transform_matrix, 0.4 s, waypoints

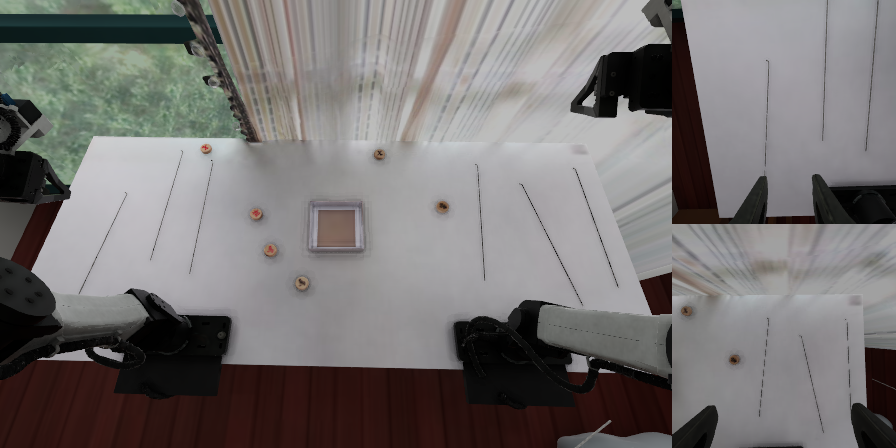R 278 -356 306, 47 -1 -89, -1 -100 0, 94. L 199 471 189, 22 0 -98, -3 -100 -1, 32. Camera -38 2 614, 41 2 -91, 2 -100 -1
right matrix: 0.885 -0.011 0.465 0.278 -0.009 -1.000 -0.007 -0.356 0.465 0.002 -0.885 0.306; gripper: 0.094
left matrix: 0.976 -0.031 0.217 0.199 -0.031 -1.000 0.000 0.471 0.217 -0.007 -0.976 0.189; gripper: 0.032

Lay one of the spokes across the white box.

left matrix: 0.993 -0.121 0.013 0.169 -0.121 -0.993 0.004 0.517 0.013 -0.005 -1.000 0.045
